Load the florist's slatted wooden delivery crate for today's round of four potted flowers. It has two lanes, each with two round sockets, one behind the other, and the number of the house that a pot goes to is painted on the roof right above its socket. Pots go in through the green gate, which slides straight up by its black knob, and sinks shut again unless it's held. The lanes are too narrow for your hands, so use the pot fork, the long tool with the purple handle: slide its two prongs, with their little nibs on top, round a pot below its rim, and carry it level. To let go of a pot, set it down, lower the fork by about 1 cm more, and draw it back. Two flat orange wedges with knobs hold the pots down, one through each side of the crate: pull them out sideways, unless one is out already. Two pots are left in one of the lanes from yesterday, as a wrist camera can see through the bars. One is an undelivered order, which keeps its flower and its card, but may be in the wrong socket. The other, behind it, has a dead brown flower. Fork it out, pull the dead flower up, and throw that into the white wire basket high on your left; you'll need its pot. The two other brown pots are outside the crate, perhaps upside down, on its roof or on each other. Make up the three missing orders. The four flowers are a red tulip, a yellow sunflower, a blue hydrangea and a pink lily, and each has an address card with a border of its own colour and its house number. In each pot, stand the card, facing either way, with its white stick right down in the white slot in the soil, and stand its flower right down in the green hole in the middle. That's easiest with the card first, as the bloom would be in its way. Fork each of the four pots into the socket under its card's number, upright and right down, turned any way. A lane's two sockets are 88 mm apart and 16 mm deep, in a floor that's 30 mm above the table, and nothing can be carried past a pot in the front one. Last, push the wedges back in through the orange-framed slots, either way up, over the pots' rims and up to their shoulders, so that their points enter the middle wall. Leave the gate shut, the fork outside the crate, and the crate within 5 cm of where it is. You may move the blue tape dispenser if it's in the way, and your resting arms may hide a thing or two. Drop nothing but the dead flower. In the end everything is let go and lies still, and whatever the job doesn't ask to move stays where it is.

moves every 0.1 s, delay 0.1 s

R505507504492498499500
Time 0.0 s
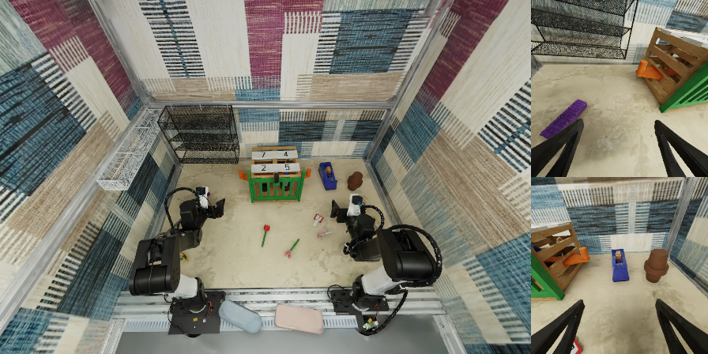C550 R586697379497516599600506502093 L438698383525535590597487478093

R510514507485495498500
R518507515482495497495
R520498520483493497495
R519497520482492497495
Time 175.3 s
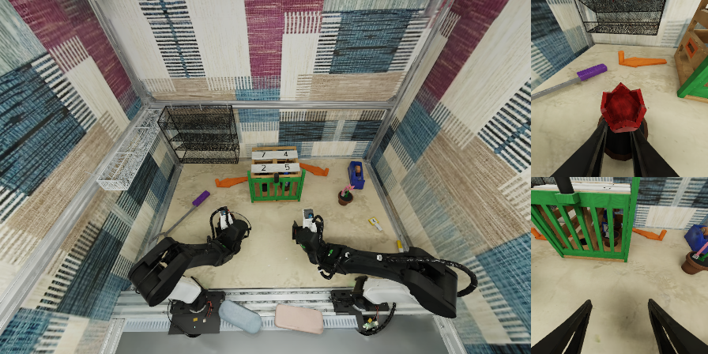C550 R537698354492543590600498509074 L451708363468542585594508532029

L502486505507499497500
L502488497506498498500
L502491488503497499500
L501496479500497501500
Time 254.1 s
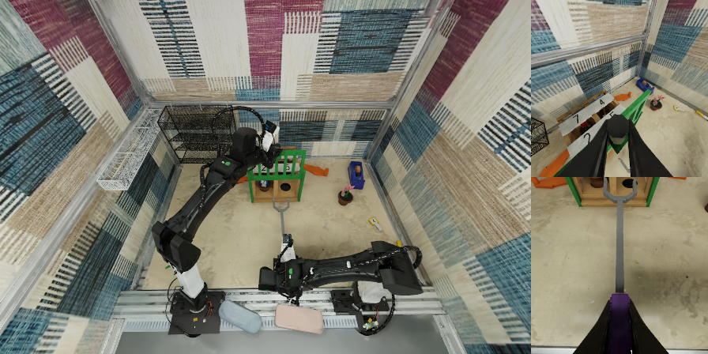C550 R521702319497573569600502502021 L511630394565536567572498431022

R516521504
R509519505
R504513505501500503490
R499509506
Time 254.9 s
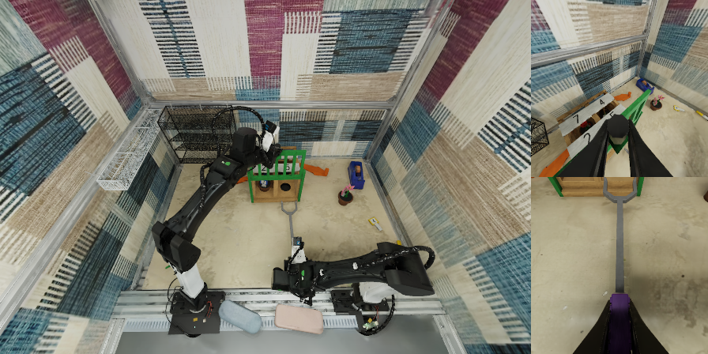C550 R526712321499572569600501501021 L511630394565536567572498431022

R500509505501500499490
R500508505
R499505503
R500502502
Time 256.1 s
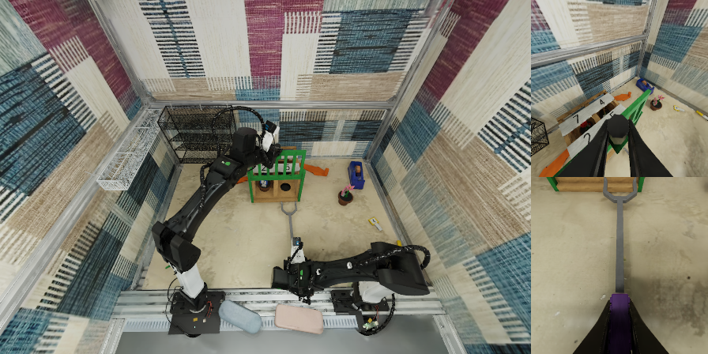C550 R526715322499572569600500501021 L511630394565536567572498431022

hold
hold
R498498504
R496497508500500499490
R495495510
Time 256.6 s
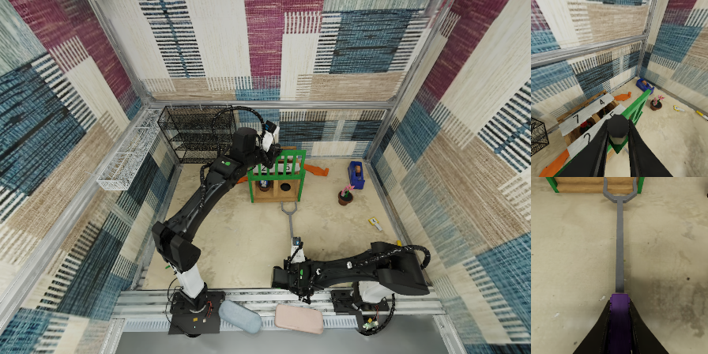C550 R527715324500572570600499501021 L511630394565536567572498431022

R492494511
R489491511
R487490511
R487492507
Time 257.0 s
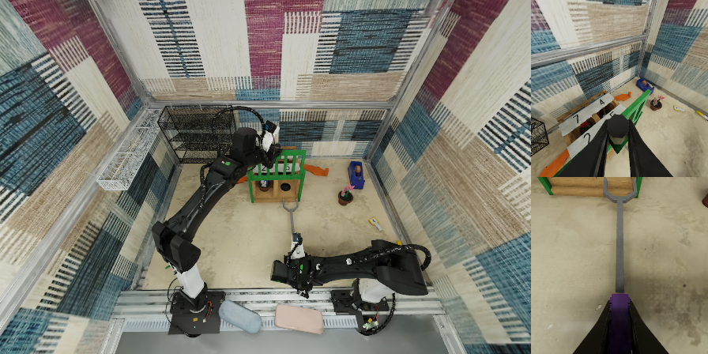C550 R527714327502572570600497500021 L511630394565536567572498431022

R489494503499499503490
R490495500499499503490
R490496500499500503490
R490496500499500503490
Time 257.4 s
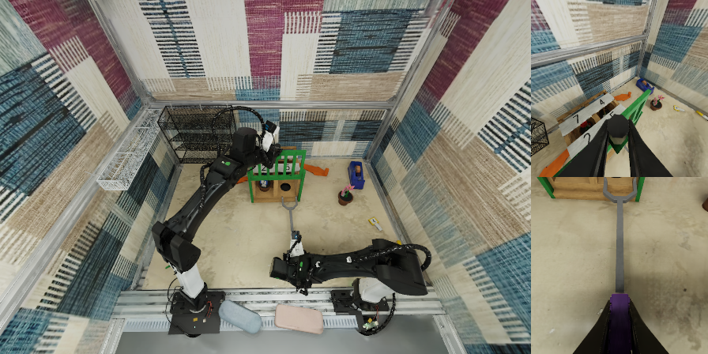C550 R527714328502571570600496500021 L511630394565536567572498431022

R490496500499500503490
R492497499499500503490
R496499498
R496501503498499502490
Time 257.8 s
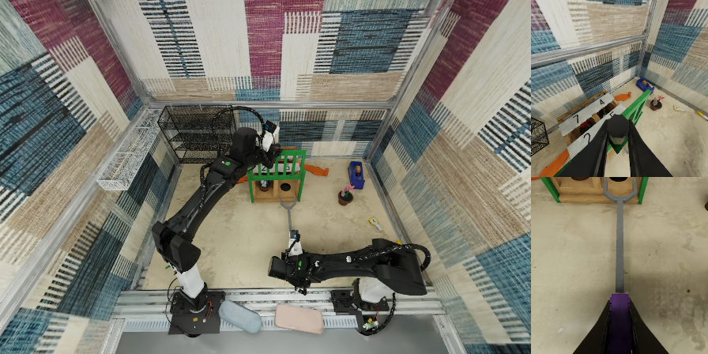C550 R525712329501571570600498500021 L511630394565536567572498431022

R493501508498498502490
R494501512
R494501512
R495501512
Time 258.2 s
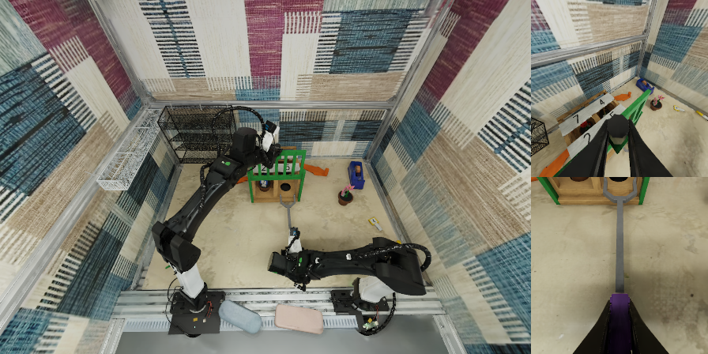C550 R524713332500572570600500500021 L511630394565536567572498431022

R495502512
R496502512
R495503512
R494502513
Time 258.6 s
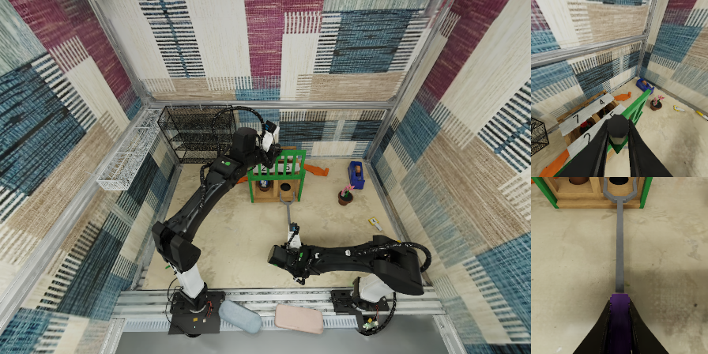C550 R524713336500572569600500500021 L511630394565536567572498431022

R494500514
R491498515500498502490
R489495516501497503490
R489496517501497503490
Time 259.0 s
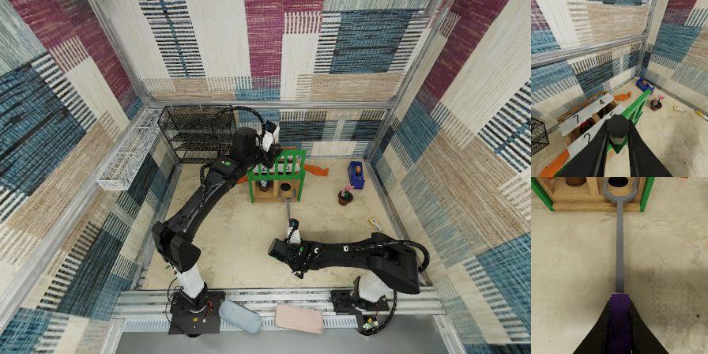C550 R524713341501572569600499500021 L511630394565536567572498431022

R491497517500497503490
R492499517500498503490
R492499517500497503490
R491499518500497503490
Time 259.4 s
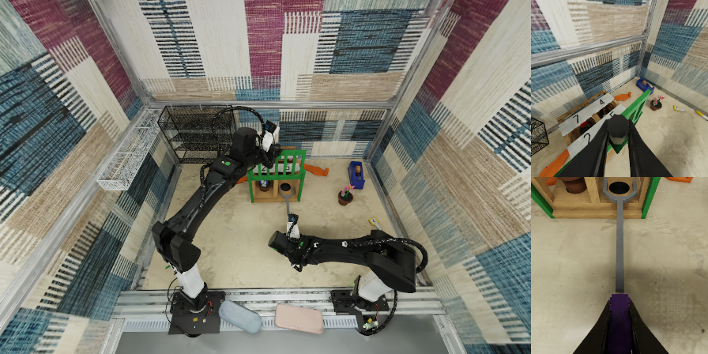C550 R524713346500572569600499500021 L511630394565536567572498431022

R491499519501497503490
R490498520501497503490
R490498520501497503490
R490498521501497503490
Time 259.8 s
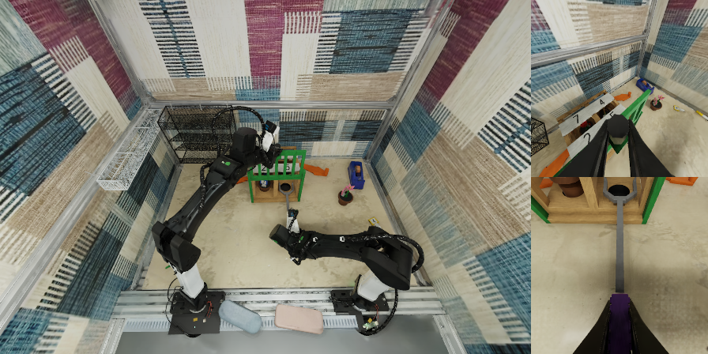C550 R524714352501572569600498500021 L511630394565536567572498431022

R490498522501497504490
R490498522501497504490
R490497523501497504490
R490497525501497504490
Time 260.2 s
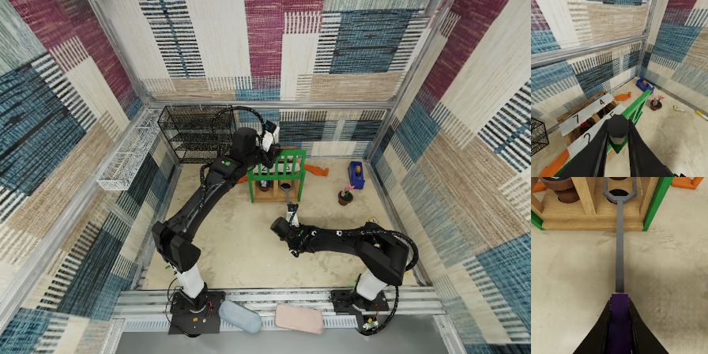C550 R525715359501572569600498500021 L511630394565536567572498431022

R490496526501497504490
R490496527501497503490
R489496526501497503490
R489496519502497504490
